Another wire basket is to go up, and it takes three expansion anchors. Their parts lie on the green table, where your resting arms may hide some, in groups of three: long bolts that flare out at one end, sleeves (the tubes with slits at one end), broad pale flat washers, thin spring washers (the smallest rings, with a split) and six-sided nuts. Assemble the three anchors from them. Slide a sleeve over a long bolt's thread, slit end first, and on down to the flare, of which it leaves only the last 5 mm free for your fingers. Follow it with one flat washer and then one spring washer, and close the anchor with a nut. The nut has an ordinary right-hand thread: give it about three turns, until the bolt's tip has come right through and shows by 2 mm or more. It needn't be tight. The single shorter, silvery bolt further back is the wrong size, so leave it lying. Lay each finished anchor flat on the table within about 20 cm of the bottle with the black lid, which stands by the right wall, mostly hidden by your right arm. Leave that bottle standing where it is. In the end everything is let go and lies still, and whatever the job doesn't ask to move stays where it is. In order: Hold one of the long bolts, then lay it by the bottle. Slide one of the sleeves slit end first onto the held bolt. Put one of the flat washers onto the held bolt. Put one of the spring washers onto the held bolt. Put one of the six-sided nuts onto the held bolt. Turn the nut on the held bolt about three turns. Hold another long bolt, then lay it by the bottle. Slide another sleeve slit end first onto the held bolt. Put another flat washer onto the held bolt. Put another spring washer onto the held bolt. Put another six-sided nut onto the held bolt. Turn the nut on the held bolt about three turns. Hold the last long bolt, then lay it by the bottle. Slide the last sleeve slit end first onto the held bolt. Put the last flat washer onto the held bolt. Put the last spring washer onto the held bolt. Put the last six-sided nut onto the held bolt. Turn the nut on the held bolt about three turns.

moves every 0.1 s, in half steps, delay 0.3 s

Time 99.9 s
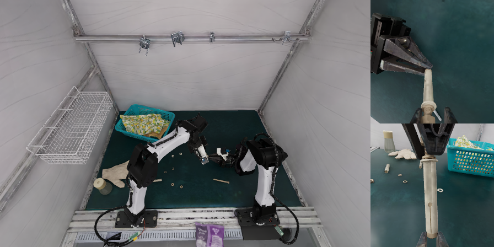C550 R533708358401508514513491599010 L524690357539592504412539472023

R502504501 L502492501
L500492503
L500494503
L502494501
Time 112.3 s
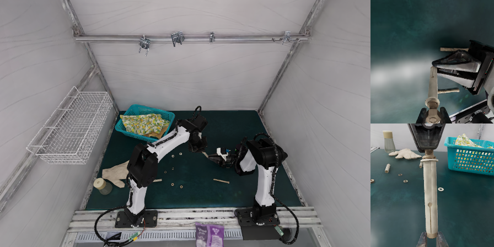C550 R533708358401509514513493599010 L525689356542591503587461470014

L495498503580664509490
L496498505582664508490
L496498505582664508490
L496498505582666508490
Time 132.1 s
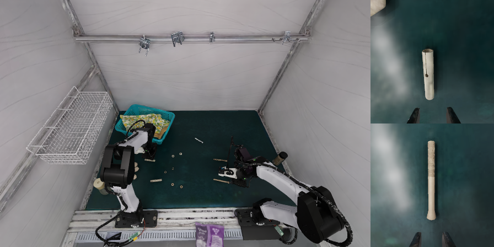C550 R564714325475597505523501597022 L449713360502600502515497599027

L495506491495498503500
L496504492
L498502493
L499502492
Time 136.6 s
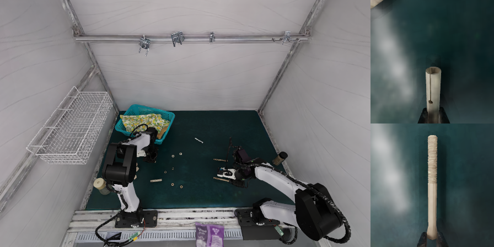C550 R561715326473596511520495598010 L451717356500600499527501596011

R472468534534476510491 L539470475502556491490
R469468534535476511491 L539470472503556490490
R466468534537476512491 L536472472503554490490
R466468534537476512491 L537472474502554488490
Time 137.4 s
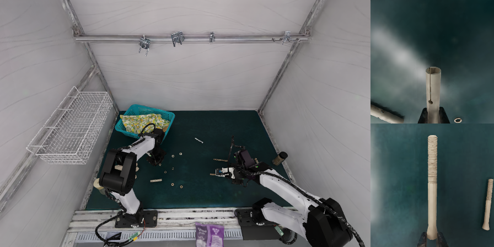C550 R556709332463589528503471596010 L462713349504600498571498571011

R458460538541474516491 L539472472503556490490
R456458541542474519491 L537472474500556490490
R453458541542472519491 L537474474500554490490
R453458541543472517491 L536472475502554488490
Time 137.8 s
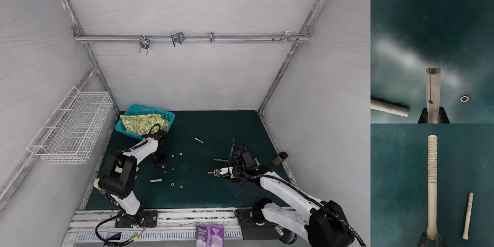C550 R552707336456582537494456590010 L468711344507600497589496545011

R451460543544472519491 L539470478505554488490
R453462541544472519491 L539468478505556488490
R450462542544472519491 L539468478505556488490
R450460544544474519491 L541468479503556487490
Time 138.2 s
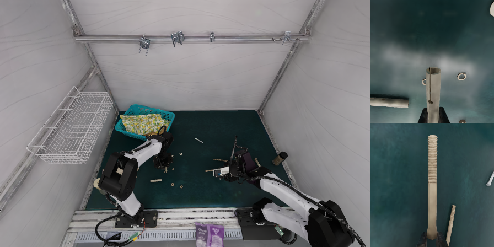C550 R548705340449575543488445582010 L473710340508600494597494523011

R450458547547474518491 L541466482503554487490
R452458546549474520491 L542464483504554485490
R452456546549472520491 L546460486507554485490
R450454547550472521491 L546460486506556484490
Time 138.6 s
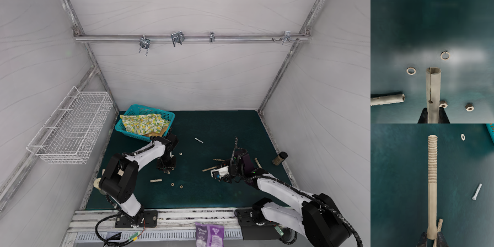C550 R543706343441566546482434573010 L477709335507599490600492495011

R448452548552472522491 L546460486506556484490
R450452547552474522491 L547460487506556484490
R453450547553474523491 L547462484504554485490
R455446548555476522491 L547464484504554485490
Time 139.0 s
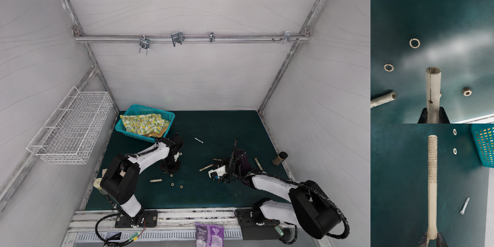C550 R538708347432557546478424561010 L483708331507599488594489467011

R458446548556476523491 L546466486501554486490
R457444545556476523491 L549470494500546487490
R461444543553476523491 L551474501502538488490
R467438537549480520491 L545480506500526490490
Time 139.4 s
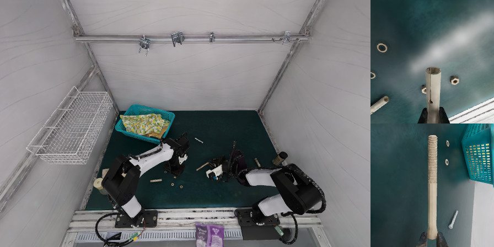C550 R532710352424545546476414546010 L489704327507599487579486440011

R475432534542486519491 L538484508499516492490
R480430530534492515491 L533484514498508493490
R487442525527494512491 L533484517498504493490
R489452522522496511491 L533484514499502492490
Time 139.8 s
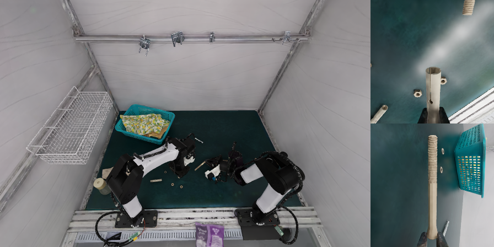C550 R529709355418536544478408534010 L494704327507599486570485430011

R491456521521496509491 L531484513499500492490
R491458521519498508491 L531484513499500492490
R493466518515498507491 L533484514501500493490
R495478512510498503491 L525484510499498494490
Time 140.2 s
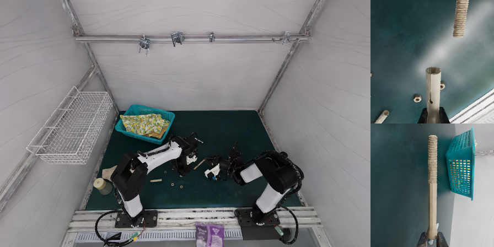C550 R528707355417533545479407530010 L496704329507599486569485429011

R499488504 L521484507499498494490
R500496503 L515484507499498494490
R500498500 L515484507499498494490
L515484507501498493490
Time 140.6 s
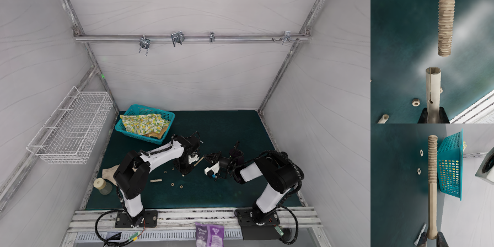C550 R527703358415527546481404523010 L498704330507599486568485429011

L515484507501498493490
L513488506499498494490
L509492502
L504496501
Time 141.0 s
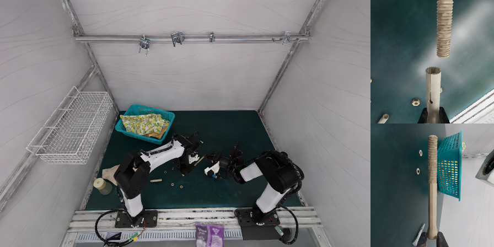C550 R527703358415527546481404523010 L499703330508599486568484429011

hold
hold
hold
hold
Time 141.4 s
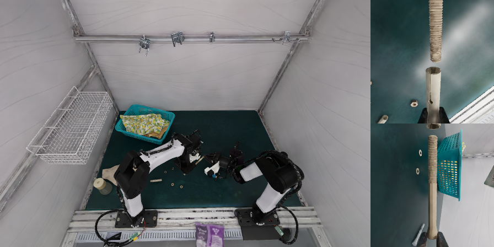C550 R527703358415527546481404523010 L500702330510598486568483429011

hold
hold
hold
L502500501
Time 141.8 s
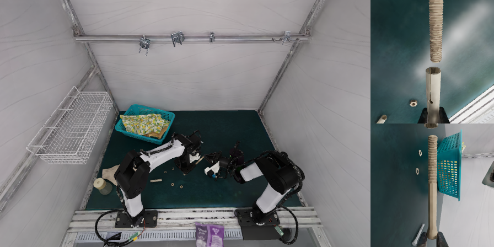C550 R527702358415528546481404523010 L500702330510598485568483429011

L506500502
L507500504
L507500504
hold
hold
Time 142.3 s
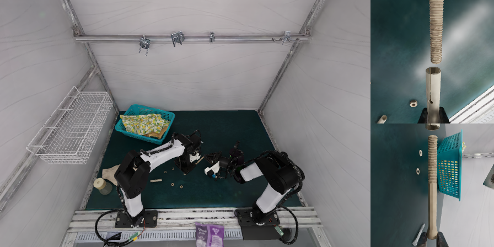C550 R527703358415528546481405523010 L501702331510598486569483429011

hold
hold
L503500500
L506500499
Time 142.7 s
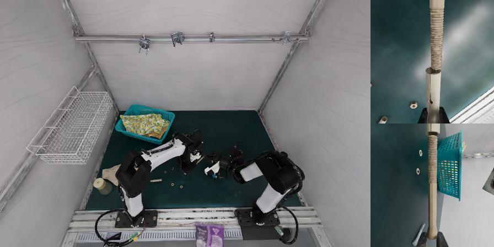C550 R527703358415528546481405523010 L501702331510598486569483430011

L509500502
L507500504
L508500506
L505500507
L505500504
hold
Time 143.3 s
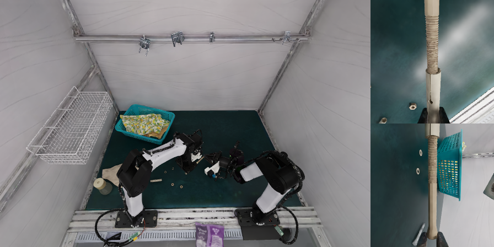C550 R527703358415528546481405523010 L503702332510598486569483429011

hold
hold
L506502508
L514502517
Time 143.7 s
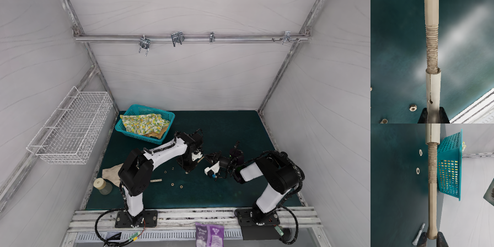C550 R527703358416528546481405523010 L503702332510598486569483429011

L529504531
L536504538
L538504539
L531504531
L524504525
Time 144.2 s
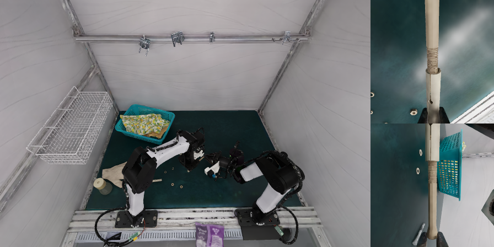C550 R527703358416528546481405523010 L508702337510598486569483429011

L513502513
L510502510
L508502509
L510502510
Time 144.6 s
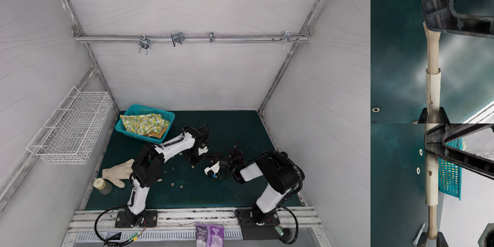C550 R527703358416528546481405523010 L513703342510598486569483429011

L510504510
L510504510
L510504510
L508504509
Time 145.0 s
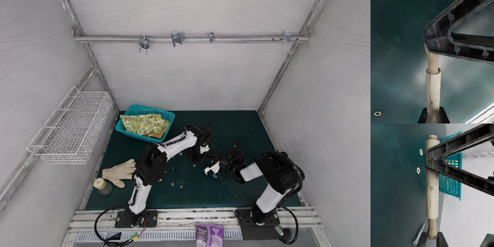C550 R527703358416528546481405523010 L515703344510598486569483429011

L503504505
L499504502
L498504499
L498504499
